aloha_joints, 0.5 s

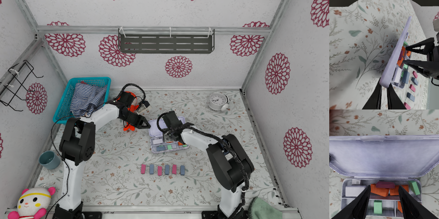R joints 32 108 68 -22 7 23, 387 -91 48, 49 14 -86, 16 -99 -7, 59. L joints -19 131 101 -41 44 12, 431 32 63, 1 -72 -69, -64 -53 55, 11. Camera -111 -50 875, 63 -1 -78, -1 -100 0
[-0.334, 2.286, 1.759, -0.712, 0.765, 0.209, 0.12, 0.555, 1.878, 1.187, -0.380, 0.118, 0.393, 0.65]

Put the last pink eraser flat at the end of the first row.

[-0.334, 2.286, 1.759, -0.712, 0.765, 0.209, 0.06, 0.562, 1.911, 1.157, -0.328, 0.138, 0.420, 0.65]
